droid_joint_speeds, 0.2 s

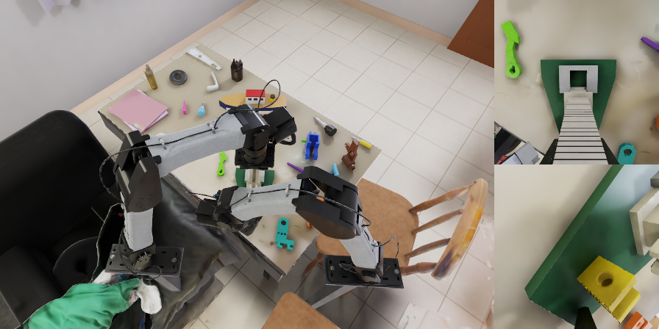R joints 78 120 79 -62 32 23, 157 -6 23, 48 -30 -83, 70 -44 56, 0. L joints -56 108 98 -71 -13 -53, 250 5 154, 27 0 -96, -3 -100 0, 28. Camera -189 0 857, 53 3 -85, 5 -100 -1

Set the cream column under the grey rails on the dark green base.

[0.00, 0.00, 0.00, 0.00, 0.00, 0.00, 1.00, 0.05, 0.03, 0.05, 0.05, -0.05, 0.06, 0.74]
